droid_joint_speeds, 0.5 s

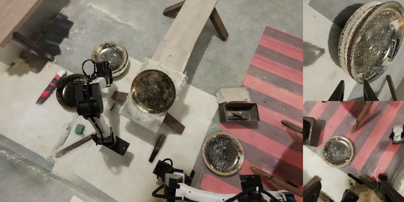R joints -70 76 98 -83 -7 -12, 116 -456 472, 28 -40 -87, -83 -56 -1, 94. L joints 34 112 55 2 0 -90, 365 447 151, 47 32 -82, 68 46 57, 30. Camera 67 -32 1218, 24 13 -96, 47 -88 0

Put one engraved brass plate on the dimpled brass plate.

[0.00, 0.00, 0.00, 0.00, 0.00, 0.00, 0.00, 0.00, 0.16, 0.09, 0.06, 0.00, 0.02, 0.68]
